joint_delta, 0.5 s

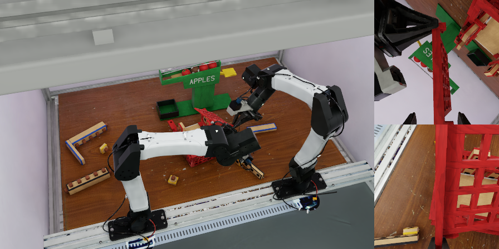R joints 21 84 70 -70 -43 -88, 211 -109 183, -15 65 -74, 95 31 8, 5. L joints -94 85 77 -55 -61 68, 126 -23 267, 86 -28 -43, -14 68 -72, 37. Camera -598 311 1164, 65 -19 -74, -27 -96 1

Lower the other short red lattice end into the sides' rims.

R500500500500500498495 L559502455626522585501
